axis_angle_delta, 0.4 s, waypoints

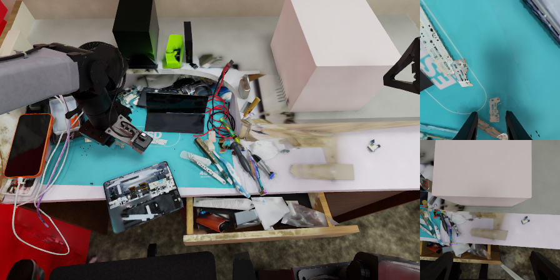R 277 -352 309, 48 1 -88, 0 -100 -1, 92. L 364 176 21, -1 1 -100, -84 54 2, 35. Camera 62 -5 553, 47 -9 -88, -10 -99 5

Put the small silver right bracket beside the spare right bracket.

right position: 0.0 0.0 0.0
left position: -0.4 0.3 -0.9; rotation: 0.13 0.99 0.01 0.5; gripper: 3.0
